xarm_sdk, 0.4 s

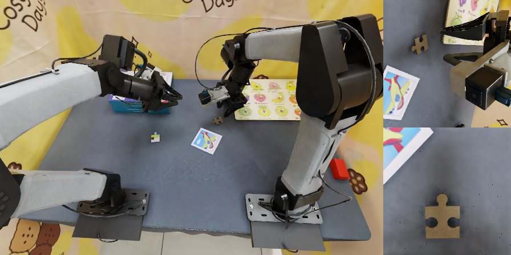R 315 -86 57, -10 21 -97, 91 41 -1, 47. L 262 69 168, 25 -79 -57, 18 -54 82, 23. Camera -88 3 558, 54 4 -84, 5 -100 -1
right.set_servo_cartesian([314.6, -85.5, 56.6, -179.4, -13.5, 114.2])
right.set_gripper_position(431)
left.set_servo_cartesian([261.9, 68.7, 167.6, 124.6, 0.4, 17.6])
left.set_gripper_position(211)

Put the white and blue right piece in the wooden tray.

right.set_servo_cartesian([307.9, -81.8, 34.8, -179.3, -11.6, 114.4])
right.set_gripper_position(421)
left.set_servo_cartesian([261.7, 68.7, 167.4, 124.7, 0.4, 17.6])
left.set_gripper_position(221)
